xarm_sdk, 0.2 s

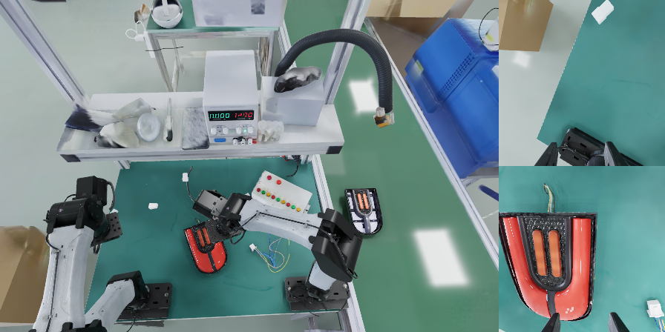R 162 19 112, 9 22 -97, 35 -92 -18, 40. L 144 350 188, 11 31 -94, 40 -89 -25, 39. Camera -111 -50 945, 53 -3 -85, -5 -100 1
right.set_servo_cartesian([161.8, 19.2, 112.2, -169.6, -9.1, 19.1])
right.set_gripper_position(358)
left.set_servo_cartesian([144.0, 350.1, 188.0, -165.4, -12.5, 20.8])
left.set_gripper_position(353)

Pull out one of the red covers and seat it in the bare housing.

right.set_servo_cartesian([170.7, 41.7, 85.0, -170.0, -11.1, 18.8])
right.set_gripper_position(357)
left.set_servo_cartesian([154.1, 372.4, 190.1, -166.0, -18.4, 19.4])
left.set_gripper_position(356)
